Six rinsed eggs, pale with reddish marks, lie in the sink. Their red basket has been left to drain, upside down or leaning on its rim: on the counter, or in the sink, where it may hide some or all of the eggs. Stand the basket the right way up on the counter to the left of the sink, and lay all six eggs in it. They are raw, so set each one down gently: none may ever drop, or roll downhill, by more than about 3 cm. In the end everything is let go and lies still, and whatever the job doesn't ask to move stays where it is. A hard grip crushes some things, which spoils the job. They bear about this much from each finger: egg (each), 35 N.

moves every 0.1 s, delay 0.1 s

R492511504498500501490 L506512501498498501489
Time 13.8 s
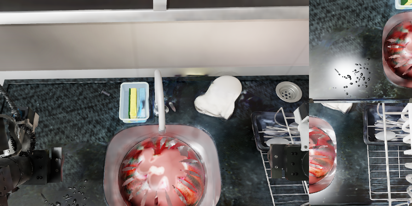C561 R578647303503589546600497499094 L439649299499588548600501500094

R484522508496499502490 L512524503496497501489
R478532511495499503479 L517535503495495502476
R476534514495501503484 L517534504496493503481
R478532516496502502491 L515530505499491504491
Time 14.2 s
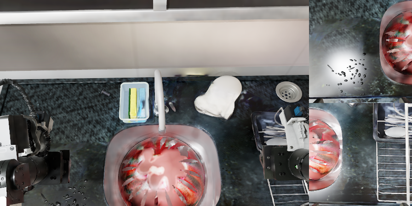C561 R574653303499591542600500503077 L443657299500591541600500499075

R479532517497503502483 L514528506500490504482
R479534517497503502484 L514529506500490504482
R479534517497504502492 L514529507500490504491
R478534517497504502484 L514531507500490505482
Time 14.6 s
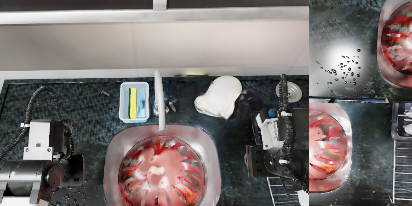C561 R564666307496594535600503504053 L451672300495594534600504504048

R477534517497503502484 L514533507499490505482
R477535516497503502492 L514537506498490505491
R476535515497503501484 L514539506497489504483
R476536514497503501484 L514539505498489504483
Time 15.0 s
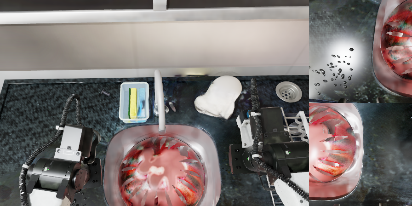C561 R556678310493595530600506505034 L457683300490595529599507510027

R476536514497503501492 L514538505498490505491
R476536513496504502486 L515538504498490505492
R476536513496503502486 L515539504498491505492
R476537512497503502493 L514539502498491505500
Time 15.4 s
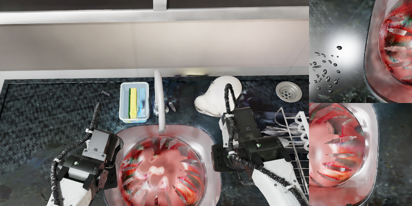C561 R548690313491597524600508504011 L464696300485596523598511516006

R475538510497503502500 L512540501498491505500
R474538509496503502500 L511541501498491505500
R473538509496502502500 L510542500498491505500
R473538508496502502500 L506542499499492505500
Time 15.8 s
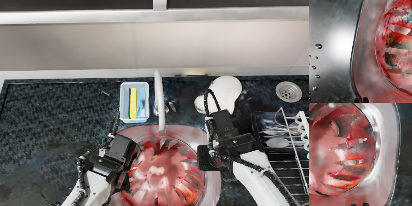C561 R541700316491597520600509504007 L468708300482597518597514520003

R475538506496502502500 L503539499499493505500
R477535505496503502500 L500534499499494504500
R484525503497503502500 L499524501500495504500
R487522501498502501500 L497520500500496504500
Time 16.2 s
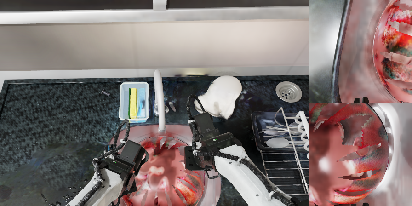C561 R533712319490598517599510503007 L471722300479597514595517526003

R489520499498502500500 L496518498500497504500
R489521498497502500500 L495518496499498504500
R491521496496501499500 L494517495498498505500
R494517496496501499500 L495512496498499504500
